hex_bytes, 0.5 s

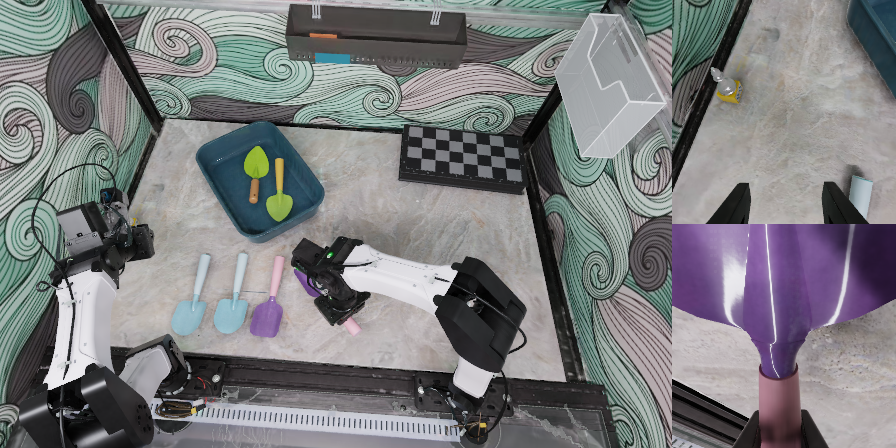R 20 826 249, 3 100 -9, 79 3 61, 22. L -425 739 393, -12 75 65, 98 0 19, 46. Camera 893, 1 87 50, 100 -1 0

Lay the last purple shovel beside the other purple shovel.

8F380D7E67AD83D376FEA8008008008008008007FD
